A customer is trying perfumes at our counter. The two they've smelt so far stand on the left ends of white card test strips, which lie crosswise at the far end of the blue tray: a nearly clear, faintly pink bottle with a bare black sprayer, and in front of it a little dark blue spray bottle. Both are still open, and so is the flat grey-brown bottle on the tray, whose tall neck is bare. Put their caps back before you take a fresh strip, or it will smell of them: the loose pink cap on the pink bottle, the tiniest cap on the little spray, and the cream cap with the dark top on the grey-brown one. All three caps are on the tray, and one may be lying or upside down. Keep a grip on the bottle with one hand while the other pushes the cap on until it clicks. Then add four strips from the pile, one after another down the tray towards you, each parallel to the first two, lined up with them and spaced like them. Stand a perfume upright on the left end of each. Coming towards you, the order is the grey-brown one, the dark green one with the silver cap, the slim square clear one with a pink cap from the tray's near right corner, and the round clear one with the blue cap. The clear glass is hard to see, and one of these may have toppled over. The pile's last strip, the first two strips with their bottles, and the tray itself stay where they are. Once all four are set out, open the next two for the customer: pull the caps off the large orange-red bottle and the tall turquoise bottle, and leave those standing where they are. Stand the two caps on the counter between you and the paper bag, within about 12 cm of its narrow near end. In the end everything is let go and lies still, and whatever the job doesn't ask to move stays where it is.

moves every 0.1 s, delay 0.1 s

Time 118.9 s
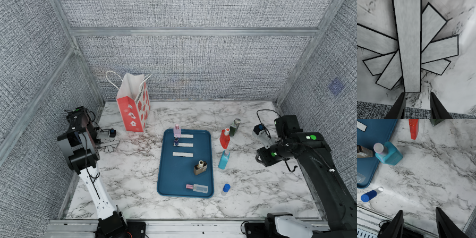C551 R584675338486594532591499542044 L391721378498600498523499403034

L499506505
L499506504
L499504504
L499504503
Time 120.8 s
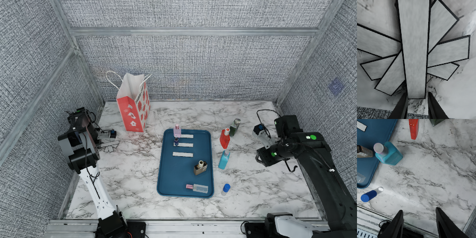C551 R584675338486594532591499542044 L391723379497600499523500403026

L500499500500500500494
L500499500500500500494
L500499499500499499494
L500500499500499499495
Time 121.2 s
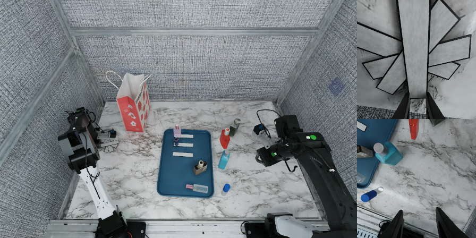C551 R584675338486594532591499542044 L391723379497600500523500403022

L501500499500500499507
L502500499
L502500499
hold
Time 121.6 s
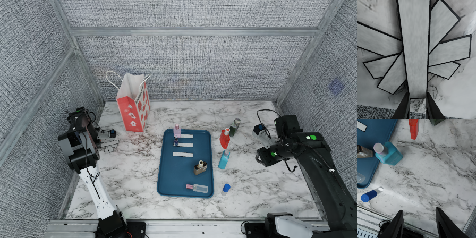C551 R584675338486594532591499542044 L391723379497600500523500403022

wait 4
L502490500
L501480500
L509472497
L516466496
L530469495503501502500
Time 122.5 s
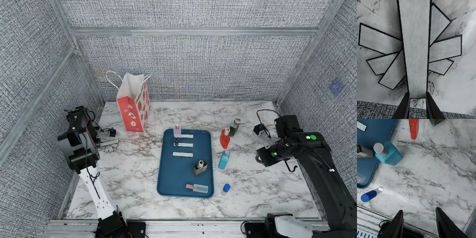C551 R584675338486594532591499542044 L391720379498600498523499403022

L540469499506502503500
L534475502506502503500
L531482504507501503500
L530488500506501503500
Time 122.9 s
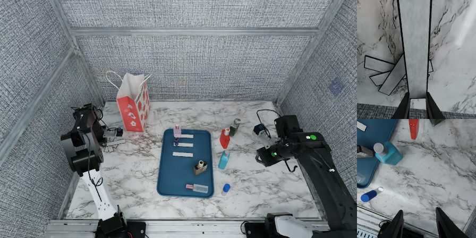C551 R584675338486594532591499542044 L403714376498600498519499402022

L536491494504501502500
L526487500506501503500
L528486502507501503500
L530487500506500502500
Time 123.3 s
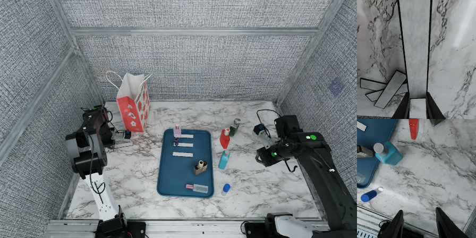C551 R584675338486594532591499542044 L414714373498600497517498401022

L537489495505501502500
L528489500505501502500
L529489499506501502500
L530489499506500501500
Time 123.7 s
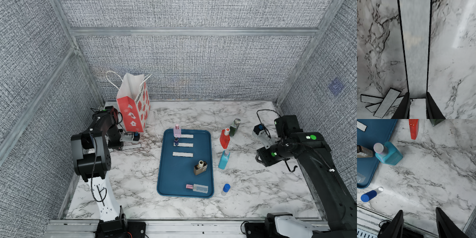C551 R584675338486594532591499542044 L425714370498600497513497401022

L537489494505501501500
L529489499506501501500
L530489499506501501500
L531490498506500501500
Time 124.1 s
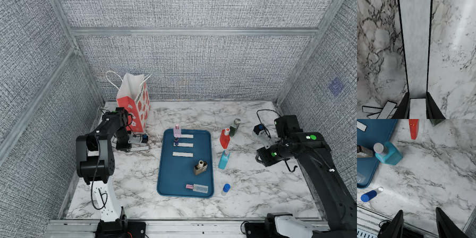C551 R584675338486594532591499542044 L436713367498600497510497401022

L538491495505501500500
L530491499505501500500
L530491499505500500500
L532492497505500500500
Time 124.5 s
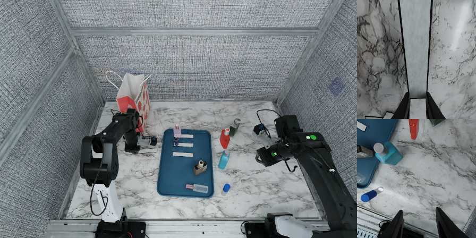C551 R584675338486594532591499542044 L447713365498600497507497400022

L539491494505501500500
L545492494506502500500
L544493495506501499500
L542494495505501499500
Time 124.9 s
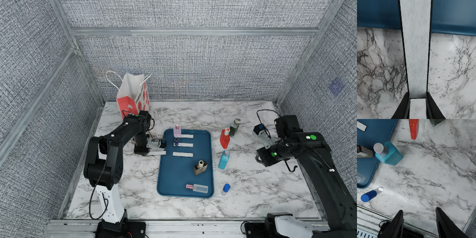C551 R584675338486594532591499542044 L459713361497600497503497400022

L542496496505501499500
L544498497505501499500
L545500498505501499500
L532499502505499498500
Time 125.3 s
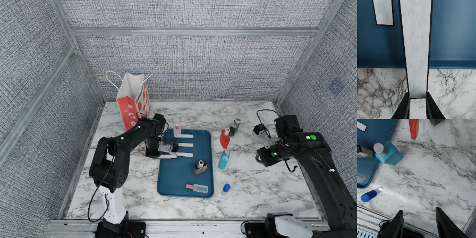C551 R584675338486594532591499542044 L473713357497600498498498400022

L532501503504499498500
L535502503504500498500
L538503502505501498500
L531502502504501498500
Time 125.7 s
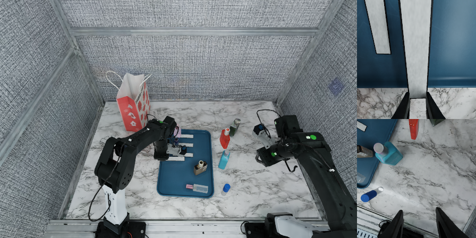C551 R584675338486594532591499542044 L483714355497600498496498400022

L522507503504501498500
L516510504503500499500
L514513503503501499500
L513513501503501499500
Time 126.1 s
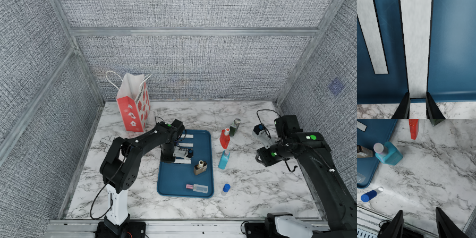C551 R584675338486594532591499542044 L489716353497600499493499400022

L509513501
L506512502502500499500
L504513503
L504510503
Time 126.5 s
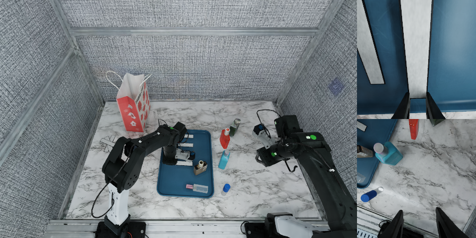C551 R584675338486594532591499542044 L491719352498600499492499400022

L503510502
L503510503
L503510503
L502510503
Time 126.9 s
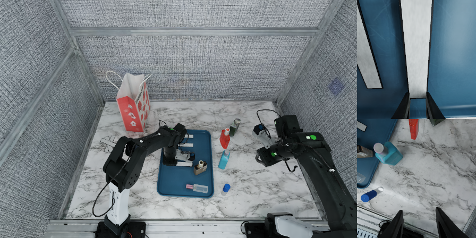C551 R584675338486594532591499542044 L491721352498600499492499400022

L502508503
L503505503
L503504504
L502504503
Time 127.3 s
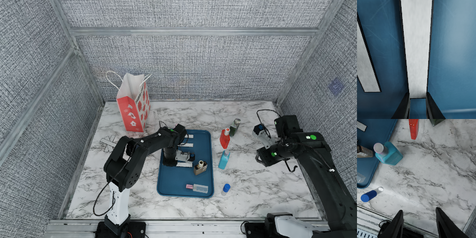C551 R584675338486594532591499542044 L491722352498600499492499400022

L502504503
L502503502
L501502502
hold
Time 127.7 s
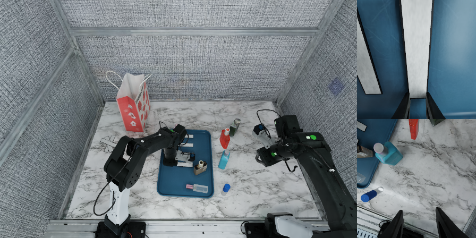C551 R584675338486594532591499542044 L491723353498600500492500400022

hold
hold
hold
L500500499500501501520
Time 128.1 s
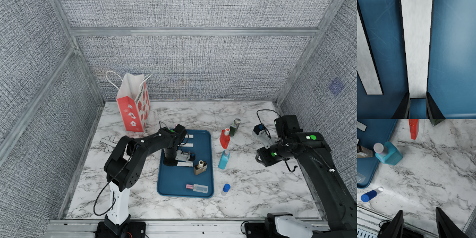C551 R584675338486594532591499542044 L491723353499600501492501400022

L500500499500501501520
L500500499500501501512
hold
hold
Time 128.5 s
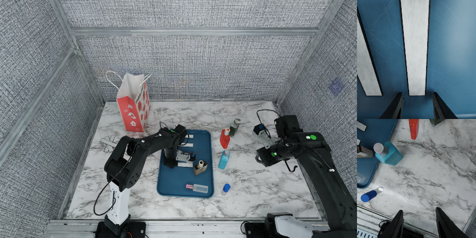C551 R584675338486594532591499542044 L492723353499600501492501400041

hold
R493502501501502500500 L499489501
R487504501502503500500 L499478501
R476509503504505501500 L498469503501495498500
R470511504506507502500 L497463506501490496500
R465512506508507503500 L492467506502485494500
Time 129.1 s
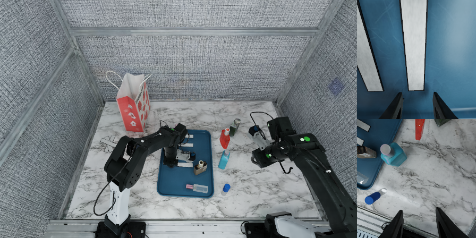C551 R578677337486594532590499543044 L491721353497600499493499400041

R463512507509508503500 L490471507502482492500
R467510509508508503500 L489478507503482492500
R467511509508508503510 L490483506502482492500
R467513509507507503510 L490486505502482492500
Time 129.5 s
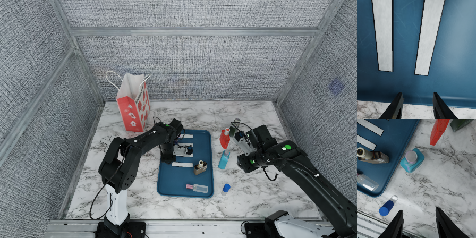C551 R565682336484592536590499543046 L488716355501600500508500400041

R464518507506506503506 L491485508503481492500
R475513508505506502500 L495485508504486492500
R474511509506506503519 L495485509505485492500
R470510509507505504519 L494486509505484492500
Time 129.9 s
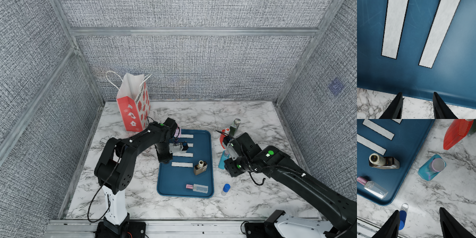C551 R555687335483591538590499543053 L484715355503600500522499402041

R463515506507503504510 L491486511505482492500
R461519507507502504513 L490485513506481492500
R461518509507502504513 L490485513506481491500
R460518511508502504507 L491486512506481491500
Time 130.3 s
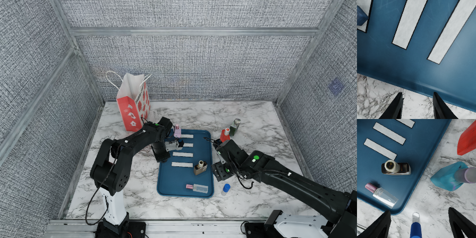C551 R544693334480589541590499544081 L481715357506600502538499408041

R461521514508502504500 L489486513507480491500
R463525515507501504500 L488487514507478491500
R472520515506502504500 L490487514507481492500
R480519516505502504500 L488487515508479492500
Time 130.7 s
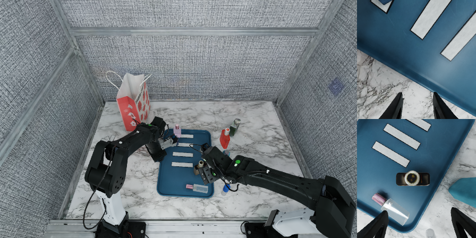C551 R532702336478588543588499547084 L476715358509599505555499417041

R486517517505502503500 L486488516509477492500
R492513514504502502500 L481488517510474492500
R495508510503502501500 L479488519511473492500
R498501508503501501500 L478488520511472493500
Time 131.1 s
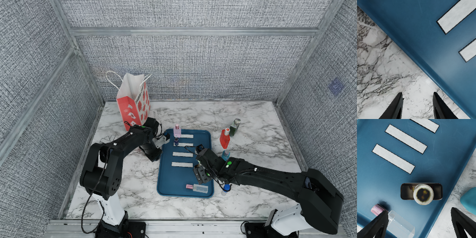C551 R528707338477587544588500547084 L470715360511599510572499431041

R499500507503501501500 L477488520512472494500
R500501506 L476487521512472495500
R501502505 L475486521513471496500
R502502504 L474485522513471497495
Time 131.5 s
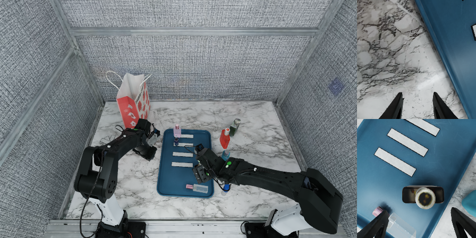C551 R527707339475586546588501547084 L463716362511598517588498452041

R502502503 L473485521513471497495
R501502502 L472485521514471498500
R501501501 L471485520514470499500
L470484520514470499500
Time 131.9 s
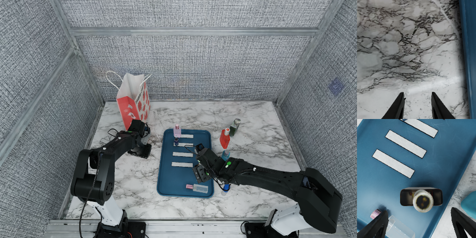C551 R527707340476585547589500546084 L456716365507597525597499477037

L470483521514470500500
L468483520514470500500
L468484519514470501500
L467485518514470502500
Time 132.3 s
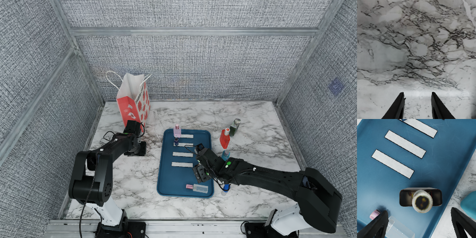C551 R527707340476585547589500546084 L448716368499595531600499504037

L467485518513470503500
L467484520513470503500
L466484521513469503500
L465484522513469504500
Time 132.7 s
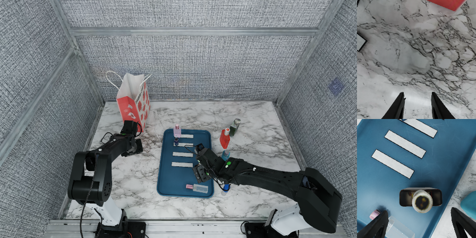C551 R527707340476585547589500546084 L440716370489593535595500530037

L465484523513469505500
L465484521513469506500
L464484518512469506500
L463485516511469507500
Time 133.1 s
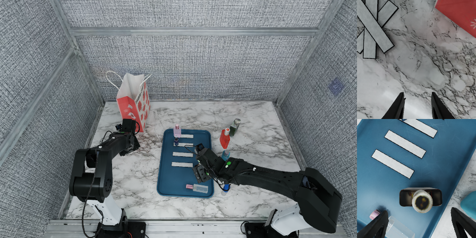C551 R527707340476585547589500546084 L433715373476591535584501554037

L463486514510469507500
L463487512508469508500
L463488510508469508500
L464489509507470508500
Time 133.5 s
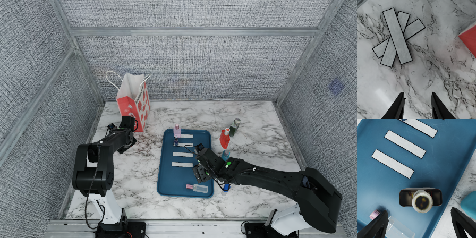C551 R527707340476585547589500546084 L425714377463587532566501575037

L466490508507473508500
L471490506505478507500
L477494504504484506500
L483496503504490505500
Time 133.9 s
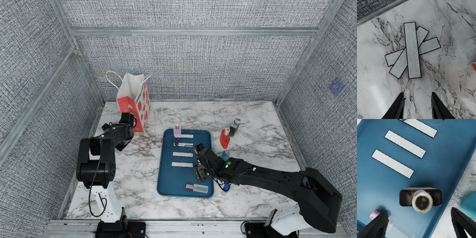C551 R527707340476585547589500546084 L418715379453585525548500588037

L486499503503493505500
L487500504503495504500
L487501504503496504500
L487501505504497504500
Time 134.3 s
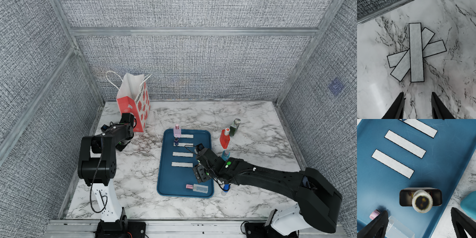C551 R527707340476585547589500546084 L417717379452585523544501590037

L488499505504497504500
L489498504503497504500
L489497503502497504500
L489496502502497504500
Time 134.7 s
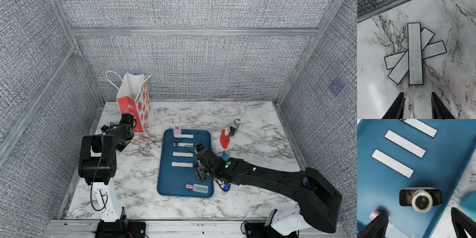C551 R527707340476585547589499546084 L417718379452584523544500590037

L489495503503497504500
L489494503503497504500
L491495502502498503500
L494496501502498502500
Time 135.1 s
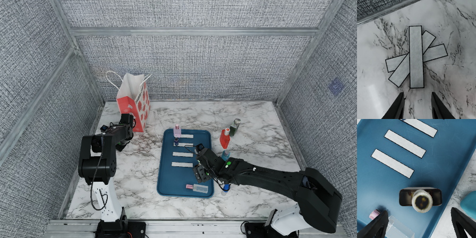C551 R528707340476585547589499546084 L415718380450583523542500591037

L497497501
L499498501
hold
hold
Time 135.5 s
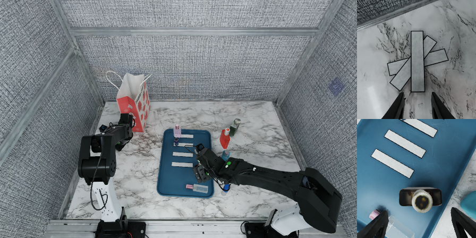C551 R528707340476585547589499546084 L414717380448582524541500591037

hold
R499506505
R498512508500501500500
R497513508
R495515508
R493512509
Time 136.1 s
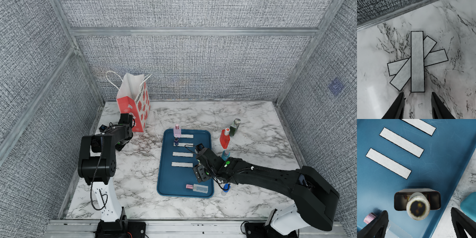C551 R528710341478586547589499545084 L414717380448582524541500591037

R493511510
R493510509
R493507507
R493508506
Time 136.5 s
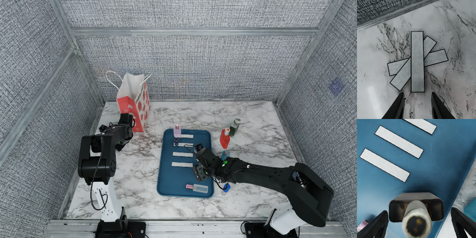C551 R528713343478586547589498545084 L414717380448582524541500591037

R493509506
R494510507
R494509506
R495506504
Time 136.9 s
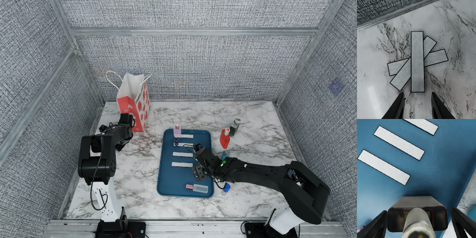C551 R527715344478586547589499545084 L414717380448582524541500591037

R495504503
R496503502
R496503502
R496504502
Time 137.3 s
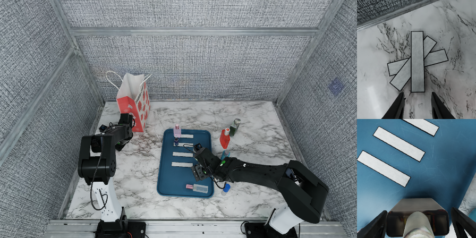C551 R527715345478585547589499545084 L414717380448582524541500591037

R497503502
R498502501500501501460
R499500501501501501460
R500500500500501501460
